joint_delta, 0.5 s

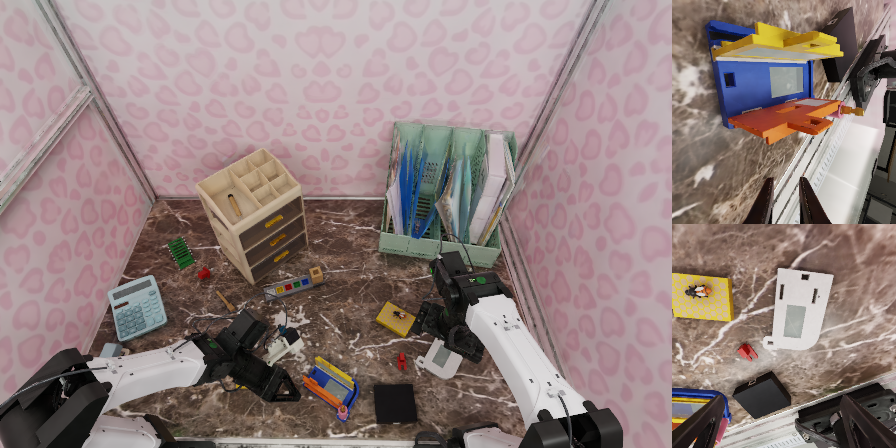R joints 11 73 59 -73 2 39, 205 -272 142, 5 -2 -100, -48 -88 -1, 93. L joints -41 80 30 -16 43 -19, 117 49 64, -23 -71 -66, -42 -54 73, 20. Camera -103 -57 912, 63 2 -77, 1 -100 -1

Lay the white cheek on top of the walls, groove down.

R383590463601485438501 L500500500500500500501
